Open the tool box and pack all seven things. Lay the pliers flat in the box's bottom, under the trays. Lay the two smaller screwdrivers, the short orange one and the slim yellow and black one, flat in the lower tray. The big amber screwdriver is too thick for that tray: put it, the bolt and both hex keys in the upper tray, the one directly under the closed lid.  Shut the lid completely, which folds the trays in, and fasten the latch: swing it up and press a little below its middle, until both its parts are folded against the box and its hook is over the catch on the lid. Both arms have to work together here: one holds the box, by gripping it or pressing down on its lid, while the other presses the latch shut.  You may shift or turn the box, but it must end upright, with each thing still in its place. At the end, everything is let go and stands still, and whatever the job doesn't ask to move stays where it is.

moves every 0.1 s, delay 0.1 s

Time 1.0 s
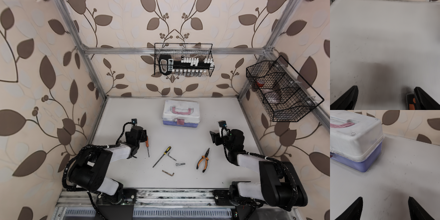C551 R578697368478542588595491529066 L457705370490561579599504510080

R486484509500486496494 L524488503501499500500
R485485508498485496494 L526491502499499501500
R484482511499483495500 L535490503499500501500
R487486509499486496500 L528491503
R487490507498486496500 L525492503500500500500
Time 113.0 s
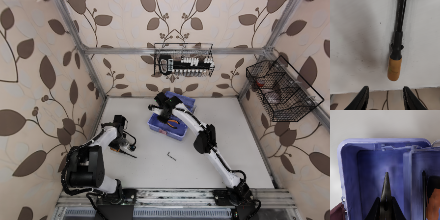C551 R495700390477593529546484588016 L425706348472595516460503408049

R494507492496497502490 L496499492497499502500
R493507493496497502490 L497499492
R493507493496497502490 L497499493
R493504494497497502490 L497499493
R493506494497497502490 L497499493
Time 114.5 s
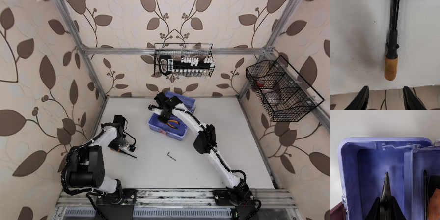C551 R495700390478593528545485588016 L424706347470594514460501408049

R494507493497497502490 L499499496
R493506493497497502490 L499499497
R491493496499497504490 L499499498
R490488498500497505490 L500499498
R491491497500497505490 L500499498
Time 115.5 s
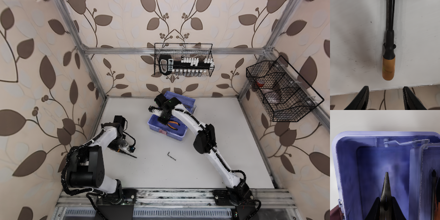C551 R496704389479594526545486588016 L424706346470594513460500408049

R491493496499497504490
R491492496499497504490
R491503495499497504490 L494510501502500500500
R491521493498497503490 L488521503504500501500
R492533490496497502490 L489528504503500500500
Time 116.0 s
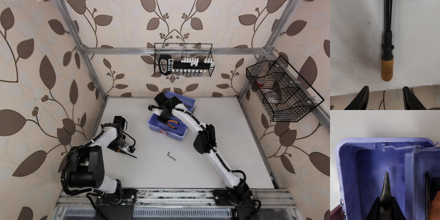C551 R496704389479594526545485588016 L423708345470594512461499408049

R486520496501497505490 L493527510502501500500
R481500503505497509490 L497523514
R481493504506498510490 L499521511
R484485503505498509514 L500517508
R486486501503498508509 L500515507
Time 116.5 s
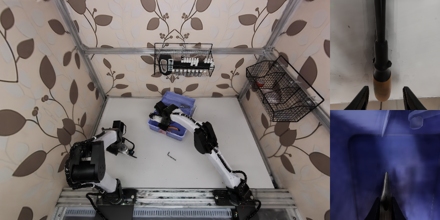C551 R496718387482596523544487589016 L421717345469594512462499408049

R488472500504498508507 L500512506500501499492
R490458498504498508500 L500510505500501499492
R492453496504498508500 L500508504500501499484
R492445496505498509500 L500506503500501499484
R493442495505498509500 L501506502499501499484
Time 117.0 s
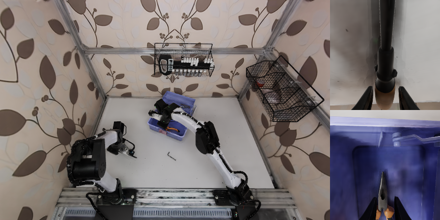C551 R494711389477593528545484588025 L421719346469594513462500408033

R494450494503497507500 L501506502499501499484
R496450490502498507500 L501506501499501499484
R496447487502498507500 L501506501499501499492
R497455486501498506500 L501506501499501499492
R500462474497499504500 L501506501499501499492
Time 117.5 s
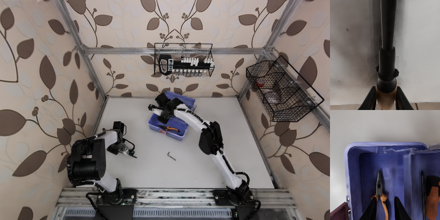C551 R494697389473590533546482587025 L421719346469594514462501408026

R504471462493501502500 L501506501
R507480456491502501500 L501506501
R510488450490502500505 L501496501
R512493450490503500505 L500486501500501500490
R513496450490504501500 L500476501
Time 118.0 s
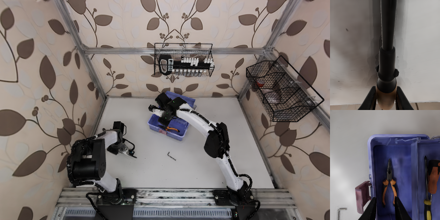C551 R497689377475592529547486587027 L421719346469594514461501408026

R511497451492505503500 L500466502502500500490
R510497452494505505500 L500458505505500501490
R507497455495505506500 L500456506506500501490
R505500458497505507500 L500468503504500500490
R504506459497505508500 L501479502
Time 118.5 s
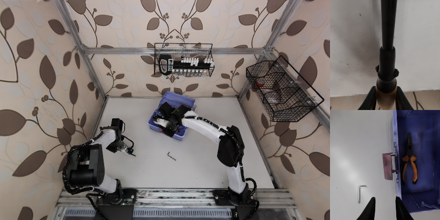C551 R504690358479595521551492586029 L421710346469594515461501408026

R503509464497504507500 L501486501
R502513467497504507500 L500487503
R500515469498504508500 L500487505
R501516471498504507500 L500487506504500500490
R500515474498503507500 L500487507504500500490
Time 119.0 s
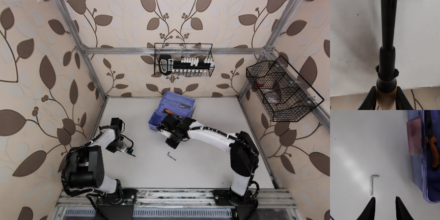C551 R509697343478596519555496583029 L421709345469594513461500408026

R497512481499503507500 L500487507504500500490
R497512483499503506500 L500487507504500500490
R497510485499502506500 L500487507504500500490
R497506489499501505500 L500487507504500500490
R497505493499501505500 L500488506504500500490
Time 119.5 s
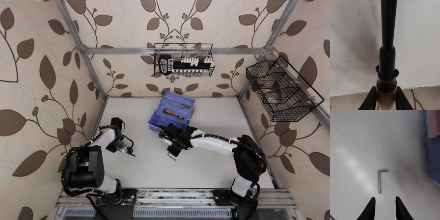C551 R510703336476595519558498581029 L421708346469594514461500408026

R496505495499501504500 L500491504
R497508494499500504500 L500496501
R498509493498500503500
R498511493498500503500
R497510494498500503500
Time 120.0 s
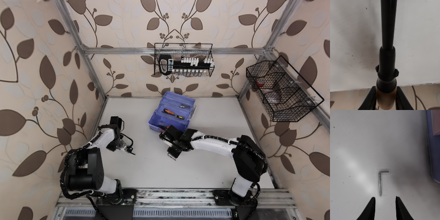C551 R510705336475595520559498581029 L421706346469594516461503408026

R497510494498499502500
R498508494
R498507493
R499507493
R499507492
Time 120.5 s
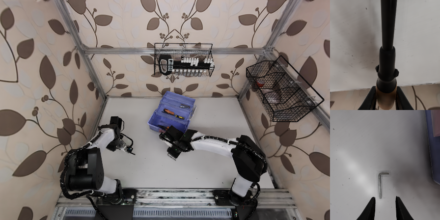C551 R509706336474594521559498580029 L421706346469594516461503408026

R500507492497499501500
R500507492497499501500
R500507492
R499507493
R499507493
R499505493
R498504494
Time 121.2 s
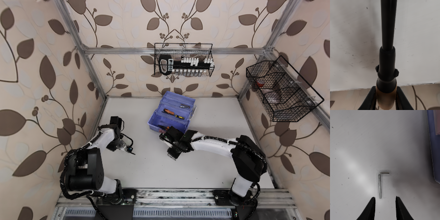C551 R510707336474594521559498581029 L421706347469594516461503408026

R498504494
R499504494
R499504493
R499504494
R498504494
R498504494
R498504494
R498504494
R498504494
R498511491495499498500 L510493509502500499505
R498517489492499494500 L520486518504500498500
R499523488490499490500 L528480526506500497500
R500520491491500490500 L524488519504500497500
R500516494494500493500 L523494515502498497500
